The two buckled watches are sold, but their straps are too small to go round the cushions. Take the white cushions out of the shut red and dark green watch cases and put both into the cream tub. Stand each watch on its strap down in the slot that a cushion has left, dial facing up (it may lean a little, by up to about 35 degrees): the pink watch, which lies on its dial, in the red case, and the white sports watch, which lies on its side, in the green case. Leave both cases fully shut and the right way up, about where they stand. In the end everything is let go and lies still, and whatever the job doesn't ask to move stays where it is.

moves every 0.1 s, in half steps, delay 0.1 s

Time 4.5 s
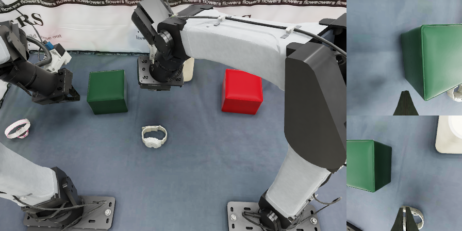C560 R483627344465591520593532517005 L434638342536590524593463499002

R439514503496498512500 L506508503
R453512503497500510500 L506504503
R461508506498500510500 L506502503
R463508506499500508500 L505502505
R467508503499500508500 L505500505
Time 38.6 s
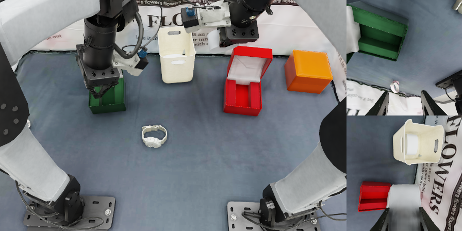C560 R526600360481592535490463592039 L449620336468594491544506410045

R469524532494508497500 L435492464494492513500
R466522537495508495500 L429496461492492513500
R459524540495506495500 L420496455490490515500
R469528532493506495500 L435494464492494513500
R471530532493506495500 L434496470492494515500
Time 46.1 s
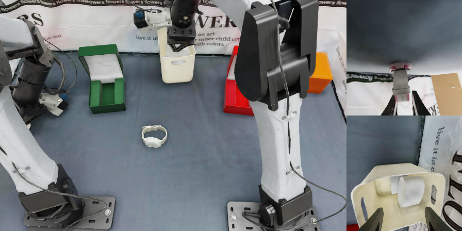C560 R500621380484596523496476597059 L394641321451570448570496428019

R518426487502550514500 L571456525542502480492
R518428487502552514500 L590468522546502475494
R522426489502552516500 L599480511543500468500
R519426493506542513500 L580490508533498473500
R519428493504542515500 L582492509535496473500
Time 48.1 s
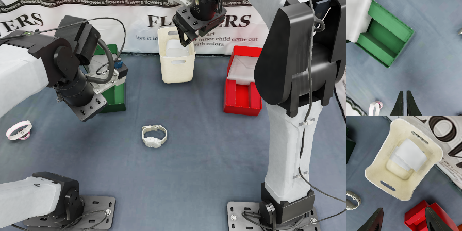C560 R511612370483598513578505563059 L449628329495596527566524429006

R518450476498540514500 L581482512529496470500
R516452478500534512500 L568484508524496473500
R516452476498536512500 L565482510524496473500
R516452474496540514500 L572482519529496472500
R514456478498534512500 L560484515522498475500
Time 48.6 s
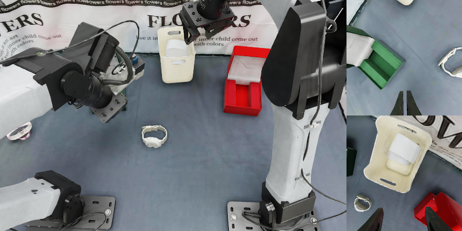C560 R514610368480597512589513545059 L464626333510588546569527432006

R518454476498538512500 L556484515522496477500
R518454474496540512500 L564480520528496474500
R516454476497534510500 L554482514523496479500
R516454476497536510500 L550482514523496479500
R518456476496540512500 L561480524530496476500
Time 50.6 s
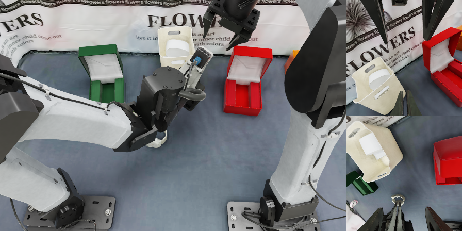C560 R524604359472596505588528462059 L512617351545522587582530450006

R509466483504514503500 L523488506509502495500
R509466483504514503500 L523484506509502495500
R509464483504512503500 L527478508509502493500
R509464483504512501500 L529478509511502494500
R506464485504512501500 L531474511511504492500
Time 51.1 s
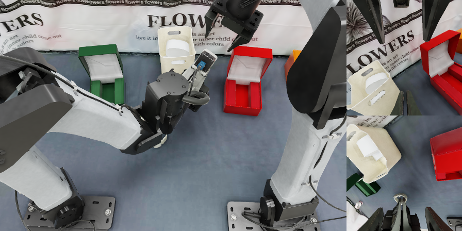C560 R525604358471596504585528455059 L515618352545517587582531451006

R506464487506510501500 L527470508509502493500
R506464489508506501500 L523470508507502495500
R506464489510504502500 L519468505507502493500
R506464489510504500500 L517472505505502493500
R504464486508504499500 L517472505505502495500
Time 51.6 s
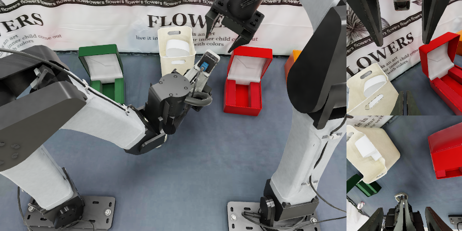C560 R525603358471596503584527452059 L516618353546515588582531452006

R503472490508504499500 L517474505505502495500
R503486496 L514478504505502495500
R502496498 L508488501
R502504498 L504494501
R502504500 L504496501
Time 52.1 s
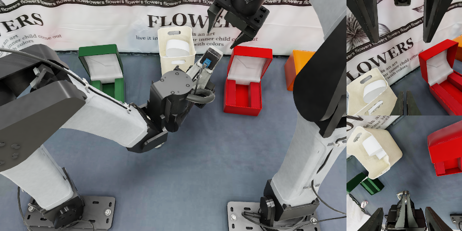C560 R526599356470595508582530452059 L518615353546512588582530452006

hold
hold
hold
hold
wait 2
L486504496493502503538
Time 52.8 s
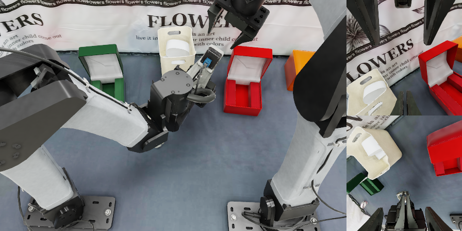C560 R526599356470595508582530452059 L518614353547511588583530452006

L471506493489500506538
L442504485480500511517
L418498481476498509500
L412500482477498507500
L414512481475498506500
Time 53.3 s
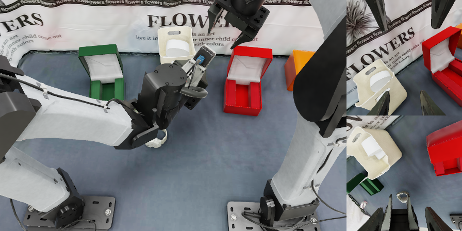C560 R526599356470595508582530452059 L511615352545525586580533449043

L413524474470500510500
L409524474468500509500
L409520472470500510500
L411522472470500510500
L417520473470502510500
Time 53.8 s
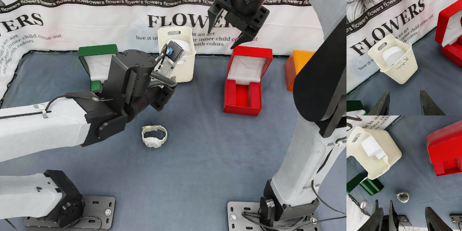C560 R526599356470595508582530452059 L492618348538547580577531445043

L421516474472504510500
L425506476474504510500
L430494481476506509500
L430490483478506509500
L428494481478506511500
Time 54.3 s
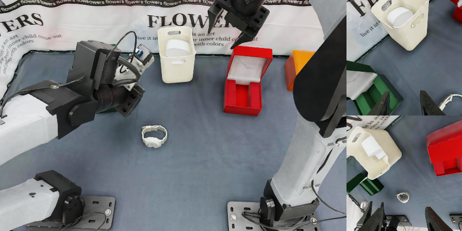C560 R526599356470595508582530452059 L473624343529569566576526440043

L430496481478508511500
L430496481478508511500
L428498481478508511500
L428504481476510512500
L426506481476510514500
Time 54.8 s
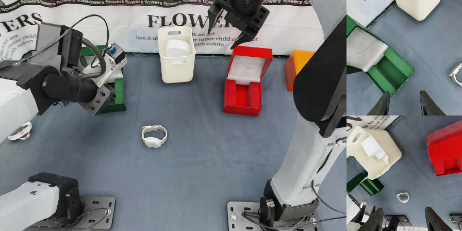C560 R526599356470595508582530452059 L455625338520584550575520437043

L424506480476510514500
L424506480476510514500
L422506480476508514500
L422508480475508516500
L420508480475508516500
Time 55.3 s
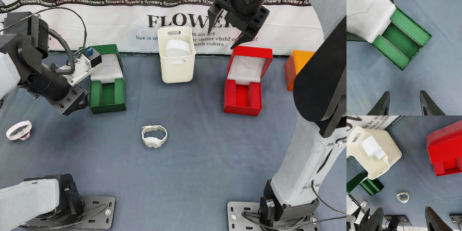C560 R526599356470595508582530452059 L438628334511594531573513433043

L415508477473506518500
L409510474473506520500
L409510474472506522500
L409510472470504522500
L408510468468504521500
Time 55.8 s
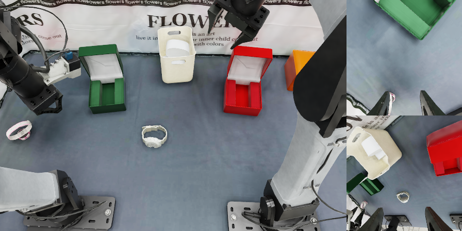C560 R526599356470595508582530452059 L421630331502599514571508430043

L406510467468502521500
L436506472477502517500
L443504473479502515500
L445502473480502513500
L443504473478500513500
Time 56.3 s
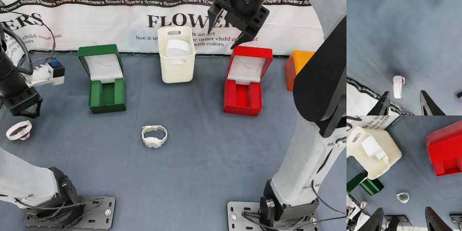C560 R526599356470595508582530452059 L408632329491600499569505428043

L450504472478500511500
L460502474482500509500
L467500477487498508500
L473500478487498506500
L477500480487498504500
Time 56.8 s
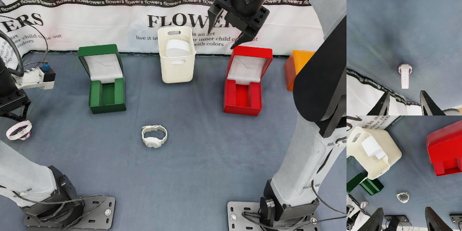C560 R526599356470595508582530452059 L399633327485598490568503427043

L477500478487498504500
L477500478489498504500
L477500478489498504500
L483500481489498504500
L489498482491498503500
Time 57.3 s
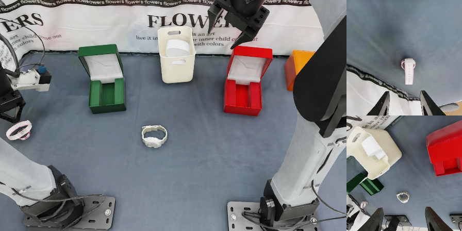C560 R526599356470595508582530452059 L396633326483597486568501427043

L493498483494496501500
L495498483494496499500
L495498483494496499500
L496498485494496499500
L496498489
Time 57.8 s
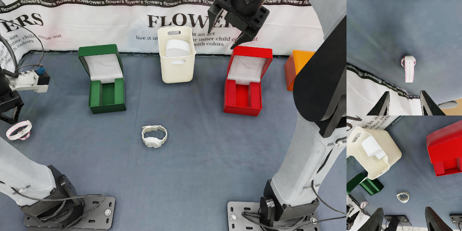C560 R526599356470595508582530452059 L395633325482597484568500427043

L497500493
L499500496
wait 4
R501500496498500502500 L501510496
R501502494495502503500 L501518494
R504502488495506509500 L503536490
R507502483492510513500 L506552485
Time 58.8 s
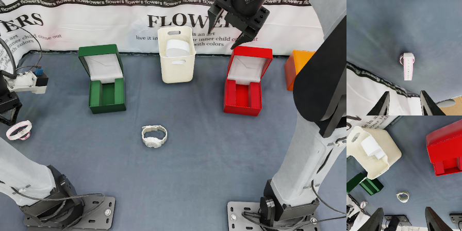C560 R526600356470595507582529451059 L394633324482597483569500428043

R508496477489516521500 L509558481
R507484471490520527500 L511554483
R505478466489522531500 L510544485
R503470464491522531500 L510538485
R498466475498516524500 L508528487
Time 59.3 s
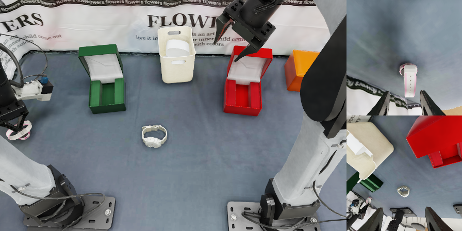C560 R529604351461592498574530439059 L394641324482597483570500428043

R495466477499514522500 L508520487
R495470477499514522500 L508516487
R500472476499516522500 L508516487
R497470481502512516500 L508516487
R496470485502510516500 L508516487
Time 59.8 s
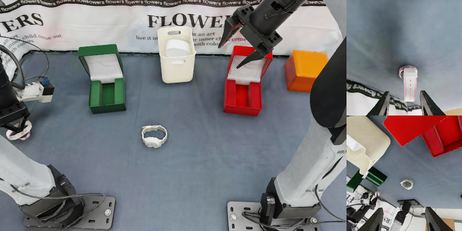C560 R530604347451587496565533431059 L394643323482597482570500428043

R497472483501512518500 L508510489
R501474482502512516500 L503504494
R498472484502510514500 L502502498500502500495
R496470487504508513500 L500500500502500500495
R495472491504506511500 L500500500502500500491
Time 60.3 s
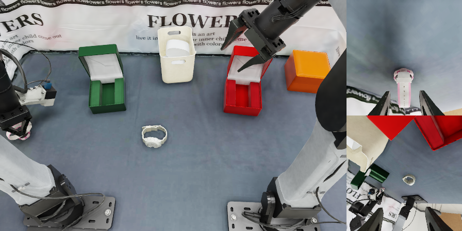C560 R531603345446584495559534426059 L395644322483597481569498428040

R497474493507506509500 L500498500502500500491
R497474493507504507500 L500496502502500500491
R497474495507504505500 L500496502502500500491
R497474495507504505500 L500496502502500500491
R498478498507504505500 L500496502502500500491
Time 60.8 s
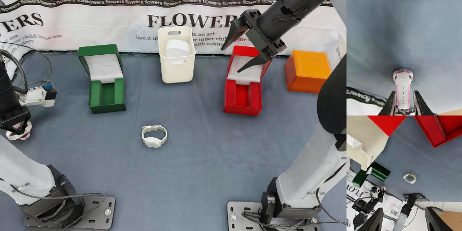C560 R531602344443582496557535425059 L395645322483597481569498428024

R498486500 L500496502502500500491
R500496500 L500496502502500500491
L500496502502500500493
L500498502500500500494
L500498502500500500495
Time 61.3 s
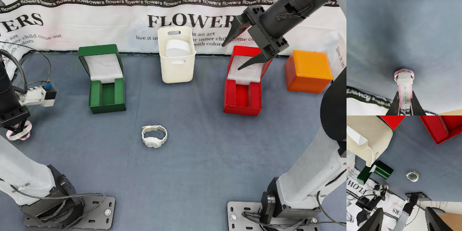C560 R531600343442581499555538425059 L395644322483597481569498428013

L500498502500500502495
L500498502500500500506
L500484500
L502468502
L511452508506502499500
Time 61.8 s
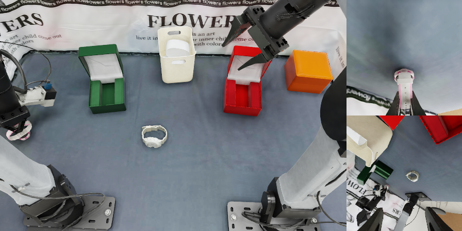C560 R531600343442581499555538425059 L395644321483597480569497428013

L517442519514502498500
L545450525522506489500
L568464531529508480500
L564478528523508481500
L576488520522508475500
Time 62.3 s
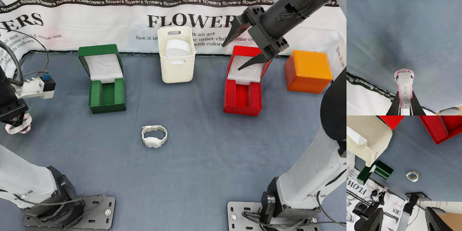C560 R531600343442581499555538425059 L401635323486599491567503426013

L590496510521508471500
L588496509521506471500
L593492512523506469500
L599492513523508467500
L591494512521506471500
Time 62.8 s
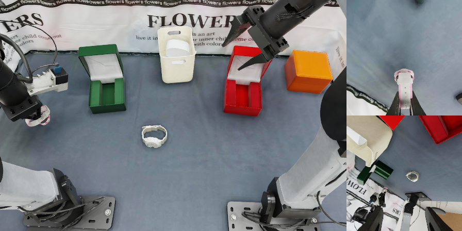C560 R531600343442581499554538425059 L414632325499600507563507422013

L593492512523506469500
L597492515523506467500
L589492514521506469500
L591490514521506467500
L597490513524506465500
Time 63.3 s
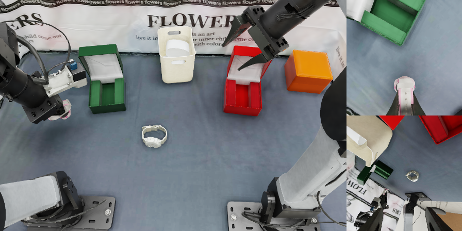C560 R531600343442581499554538425059 L430629328514596524559511420013

L590490510519506469500
L594488508519506467500
L595488511519506467500
L588490505515506468500
L588490503513506466500
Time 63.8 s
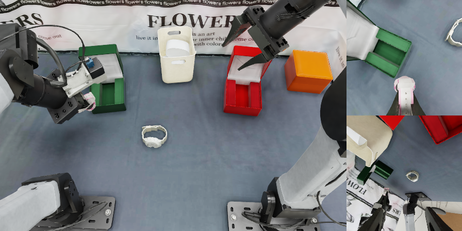C560 R531600343442581499554538425059 L446625331530587540555519419012

L592490504515506466500
L585492499511506467500
L587492497511506467500
L591494500511506467500
L582496496507506471500
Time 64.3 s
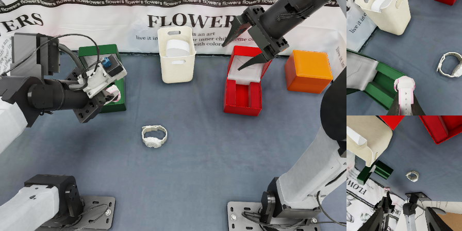C560 R531600343442581499554538425059 L462622335546571553553526419012

L578498494507504471500
L581496498510506471500
L572500495506504475500
L569504498506502477500
L574504503510502477500
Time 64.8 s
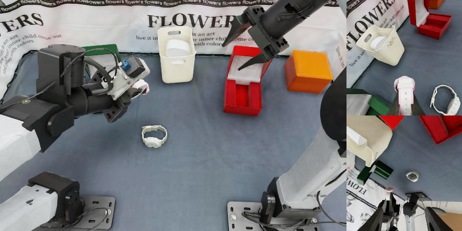C560 R531600343442581499554538425059 L480617336562552559552530420012

L564508502505502481500
L562518502503500482500
L568514506507502481500
L562514505505502483500
L562520505504502484500
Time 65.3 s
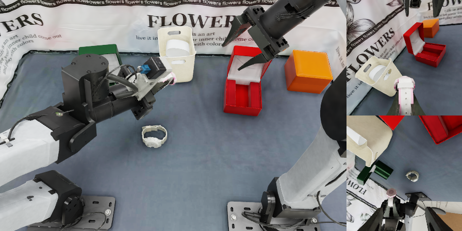C560 R531600343442581499554538425059 L496612338573529561552534422012

L566516506509502483500
L562516505508502485500
L552524504503500490500
L544524503501500492500
L540518504501500492500
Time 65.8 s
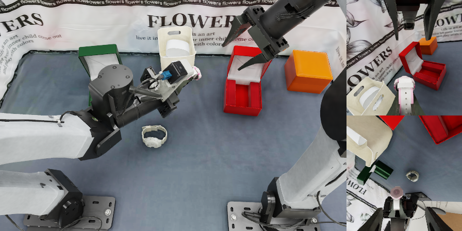C560 R531600343442581499554538425059 L509610340579511560553537424012

L534516505501500494500
L530510505501500494500
L526504504501500494500
L525498506503500494500
L527496506503502494500
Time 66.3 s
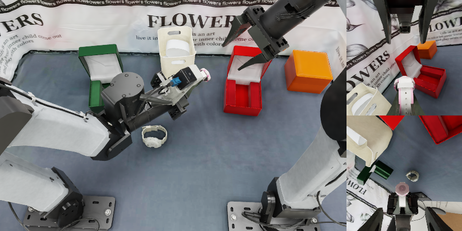C560 R531600343442581499554538425059 L514612340580506560554538425012

L529494507503502494500
L531492507505502493500
L527490506505502493500
L521496507
L517496505
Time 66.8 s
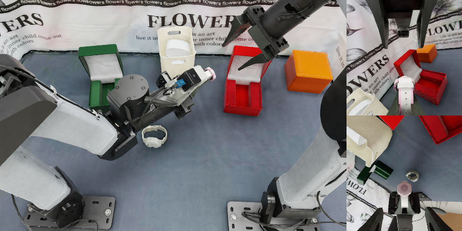C560 R531600343442581499555538425059 L517612340581502559554539425012

L516494504
L516492504
L516494504
L512496504
L506498503
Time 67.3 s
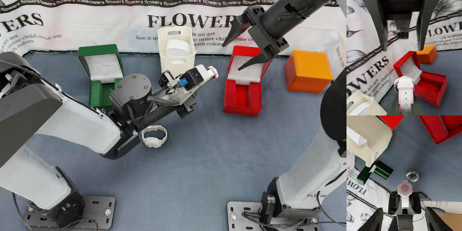C560 R531600343442581499555538425059 L518611341581501559554539425012

hold
hold
hold
hold
hold
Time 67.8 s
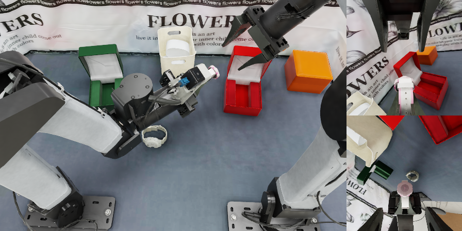C560 R531600343442581499555538425059 L519611341581501559554538425012

R488514500
R476530498
R470536495
R467528491
R469520491
R475514494
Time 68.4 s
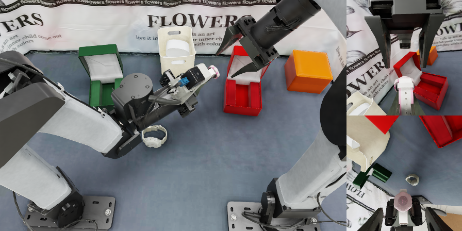C560 R528607344442581499554538425059 L519611341581501559554538425012

R479510495
R480508497
R480508497
R480508497
R481508495
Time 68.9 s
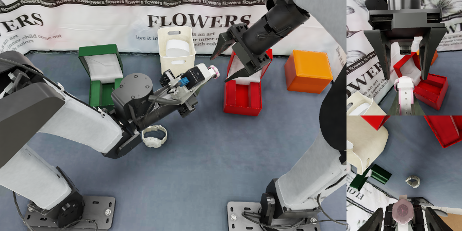C560 R525610343442581499554537424059 L519611341581501559554538425012

R483506495
R486500496
R490496498
R492494499
R492494499
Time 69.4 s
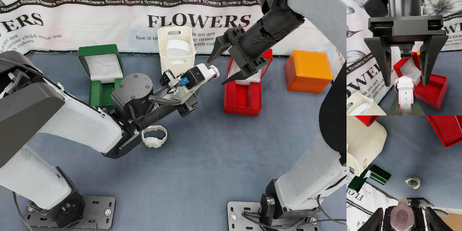C560 R524612343442581498554537424059 L519611341581501559554538425012

R492494499
R492496499
R496496499
R498500500
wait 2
R494502499
R488504496
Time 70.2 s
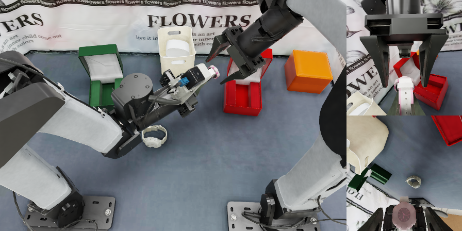C560 R523611343442581499554538425059 L519611341581501559554538425012

R489504494
R495502495
hold
hold
hold
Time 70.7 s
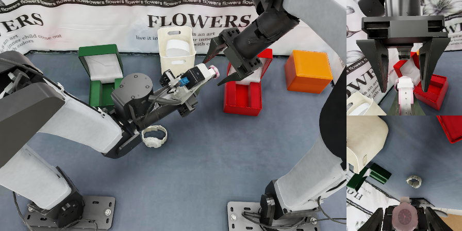C560 R521612342442581499554538425059 L519611341581501559554538425012

R500500500500500500495
R500500500500500500495
R500500500500500500491
R500500500500500500491
R500500500500500500491
R500500500500500500491
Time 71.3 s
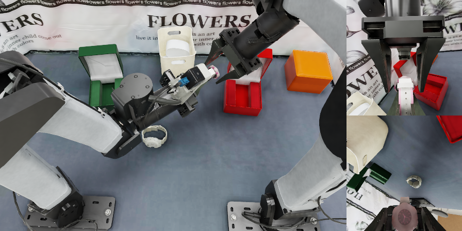C560 R521612342442581499554538425047 L519611341581501559554538425012

R500500500502500500491
R500500500500500500491
R500498500500500500491
R500500500500500500491
R500500500500500500491
